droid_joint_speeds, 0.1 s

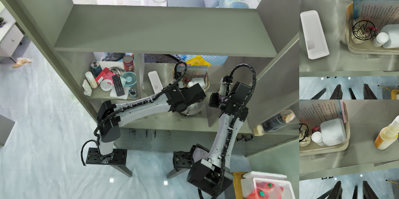R joints -27 57 56 -49 -18 -11, 265 -308 522, 69 0 -73, -12 -99 -11, 30. L joints -65 106 101 -59 -37 -60, 273 -119 528, 70 -6 -71, 2 -100 10, 30. Camera -148 -3 1207, 49 2 -87, 4 -100 0

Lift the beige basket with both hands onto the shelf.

[-0.09, -0.06, 0.03, -0.13, -0.05, -0.08, 0.68, 0.00, 0.00, 0.02, -0.01, 0.00, 0.00, 0.68]
